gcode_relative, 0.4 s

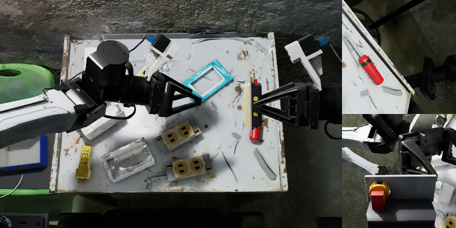R 219 -140 893, 4 98 -17, 49 -17 -85, 39. L 268 -20 803, -1 -96 -29, -56 -23 79, 70. Camera -1 -8 1504, 31 4 -95, 1 -100 -3

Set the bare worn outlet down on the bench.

T1 G91 G1 X0.1 Y0.2 Z1.1 A0.1 B-0.3 C0.1 S27.8
T2 G91 G1 X-15.8 Y6.4 Z29.0 A-14.9 B5.4 C-1.2 S61.4
